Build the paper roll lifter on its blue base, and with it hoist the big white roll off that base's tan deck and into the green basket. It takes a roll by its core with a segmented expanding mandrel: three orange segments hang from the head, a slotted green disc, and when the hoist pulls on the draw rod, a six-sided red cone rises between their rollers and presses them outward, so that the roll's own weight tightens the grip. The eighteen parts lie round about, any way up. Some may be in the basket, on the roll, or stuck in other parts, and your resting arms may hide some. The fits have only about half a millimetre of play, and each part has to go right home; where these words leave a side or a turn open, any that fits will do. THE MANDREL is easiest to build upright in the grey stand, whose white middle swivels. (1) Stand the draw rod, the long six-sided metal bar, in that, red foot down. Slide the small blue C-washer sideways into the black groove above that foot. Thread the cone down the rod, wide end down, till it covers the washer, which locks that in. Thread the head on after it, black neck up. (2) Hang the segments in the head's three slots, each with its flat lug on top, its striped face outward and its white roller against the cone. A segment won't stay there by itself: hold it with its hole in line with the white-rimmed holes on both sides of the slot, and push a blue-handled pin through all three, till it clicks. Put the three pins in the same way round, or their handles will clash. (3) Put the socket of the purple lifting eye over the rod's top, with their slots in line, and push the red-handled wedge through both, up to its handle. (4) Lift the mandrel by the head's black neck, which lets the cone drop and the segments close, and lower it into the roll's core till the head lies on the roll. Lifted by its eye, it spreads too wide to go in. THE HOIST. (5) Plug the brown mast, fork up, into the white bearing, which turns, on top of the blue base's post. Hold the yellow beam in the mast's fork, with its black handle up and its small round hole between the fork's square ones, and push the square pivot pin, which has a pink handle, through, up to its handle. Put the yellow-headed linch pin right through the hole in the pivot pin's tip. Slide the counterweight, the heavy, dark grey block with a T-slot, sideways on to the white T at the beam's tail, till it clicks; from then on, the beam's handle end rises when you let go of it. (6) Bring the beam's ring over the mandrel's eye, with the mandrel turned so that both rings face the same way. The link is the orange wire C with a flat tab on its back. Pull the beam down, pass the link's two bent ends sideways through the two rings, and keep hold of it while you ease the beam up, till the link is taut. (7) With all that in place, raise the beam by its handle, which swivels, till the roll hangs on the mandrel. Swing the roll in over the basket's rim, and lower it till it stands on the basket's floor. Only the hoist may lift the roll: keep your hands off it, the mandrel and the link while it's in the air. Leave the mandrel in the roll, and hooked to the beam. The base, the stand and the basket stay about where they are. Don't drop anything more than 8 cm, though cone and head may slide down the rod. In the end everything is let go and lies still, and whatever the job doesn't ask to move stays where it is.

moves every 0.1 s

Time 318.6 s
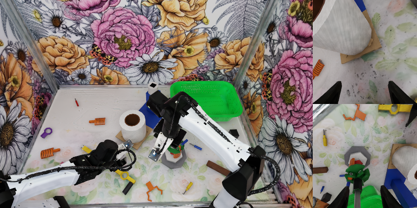C550 R514666337490599509415487552049 L463704346524570568558546432073

R496466502510501510500 L461495502496499518500
R498463504511501510500 L458497499494500520500
R499464506511501510500 L460496499494499518500
R508466512511504509500 L463495496493501517500
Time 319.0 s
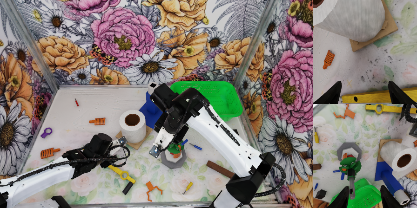C550 R513656338481597518417474550049 L452702348512575565552551431073

R517469518511507508500 L464497492492502516500
R522470522511508507500 L464497491491502516500
R526477524509509505500 L464496490490502515500
R530483524508510503500 L464495490489502515500
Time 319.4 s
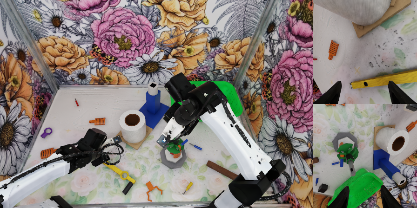C550 R522648345478594528425466556049 L442700347502581559545552427073

R533489525506511501500 L462495490489502515500
R533496525505510500500 L463495489488502515500
R533500525504510500500 L465496488488503514500
R533505526503510499500 L466496487487503514500
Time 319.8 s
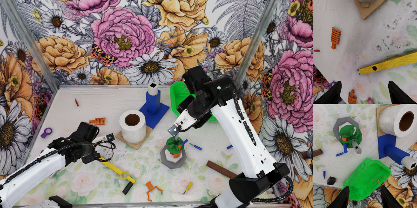C550 R534648352484593532433466566049 L432697347492585552539551424073

R522506520502507499500 L474500487488503511500
R521509520502506499500 L474501488487503510500
R524512521501508499500 L473501489486503510500
R531516524500510498500 L469499491486502510500
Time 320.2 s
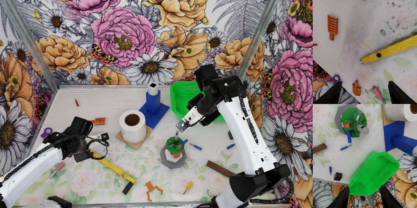C550 R544650356489594532439469573049 L424695347485588545535547419073

R523511521501507499500 L477499491489503508500
R520518520499506499500 L477501492488503507500
R521525520497506498500 L476502493486504507500
R525532521494508498500 L471501497484503508500
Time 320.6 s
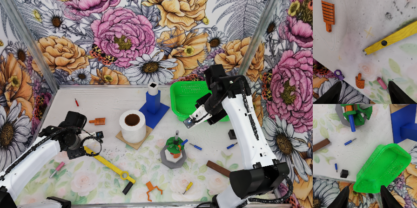C550 R553655359494596528446473580049 L417694348480591537532542415073

R519525519496506499500 L479502495487503506500
R514529514495504499500 L477504495485504505500
R513534509492503499500 L472507495483504505500
R514539507490504499500 L467507497481503505500
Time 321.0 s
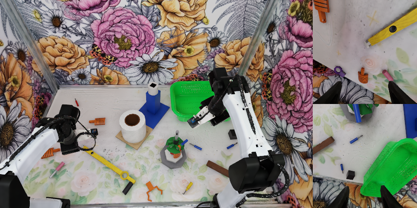C550 R559664362497598519450482585049 L409694350476593527530534411073

R512540505489503499500 L463510496480504504500
R507539501489502499500 L461511494479505503500
R504534499490501499500 L462511493479504503500
R502528498492501500500 L463512492480504501500
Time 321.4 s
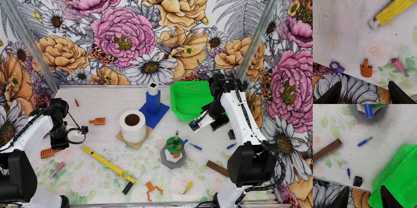C550 R562674361499600507453494588049 L395697354473595513529521407073

R502524498493501500500 L463512491481504500500
R501522497494500500500 L459512490482503499500
R500517499495500500500 L472509489486503499500
R500513500497500500500 L477509492489502499500
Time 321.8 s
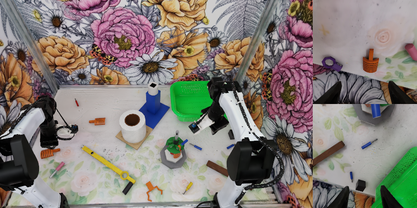C550 R563678360499600502453498588049 L383700355472596503530512405073

R500510501 L479508494492502499500
R500508501 L477509498494501499500
R500508501 L477509497495500499500
R500508501 L486507496495501499500
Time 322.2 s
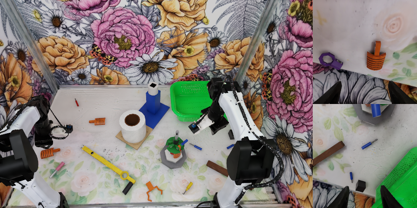C550 R563679360499600501453499588049 L375702356472596501530510405073

R500507501 L496508491494501499500
R500505501 L501510487493501498500
R499503501 L502512483492500498500
L503514480491500497500
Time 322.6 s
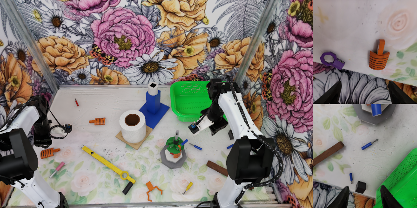C550 R563681360499600501453499588049 L374703357472596501530510405073

L503516478490500497500
L504517476489499497500
L504518476489499497500
L504516477490499497500
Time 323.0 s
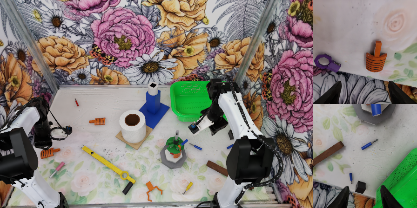C550 R563681360499600501453499588049 L375705356473596499530507405073

L503513479491499497500
L503511481492499497500
L503510482492500497500
L504510482492500497500
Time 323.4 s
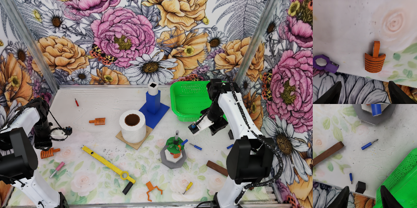C550 R563681360499600500453499588049 L374705355473596498530506405073

L503510482492500498500
L503508484493500498500
L503505488495500498500
L502502492496500499500
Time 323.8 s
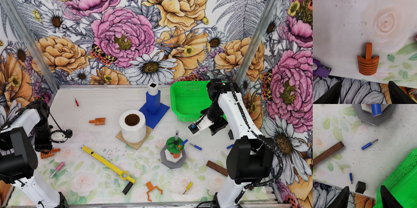C550 R563681360499600500453499588049 L375708352475597494531502405073

L501500495
L501500497
hold
hold
